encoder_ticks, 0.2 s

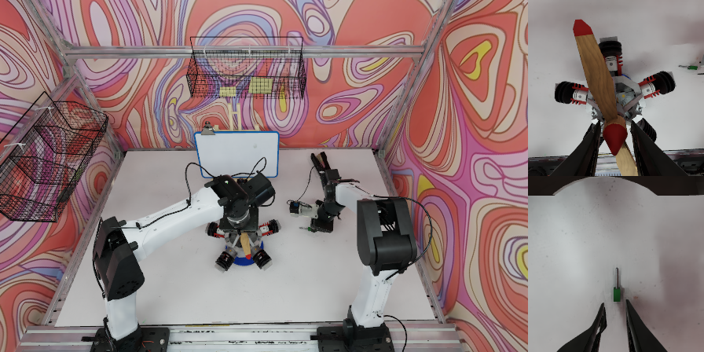R joints 4 109 69 -45 -15 -72, 347 -233 31, 5 27 -96, 98 -21 -1, 24. L joints -52 111 102 -72 -12 -49, 276 6 163, 27 0 -96, -3 -100 -1, 37. Camera -124 -58 881, 64 0 -77, -1 -100 0
2097,3292,2832,1531,1875,1225,24,1452,3307,3213,1229,1912,1486,37

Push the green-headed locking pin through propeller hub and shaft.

2100,3302,2819,1561,1875,1222,24,1447,3313,3279,1174,1894,1478,37
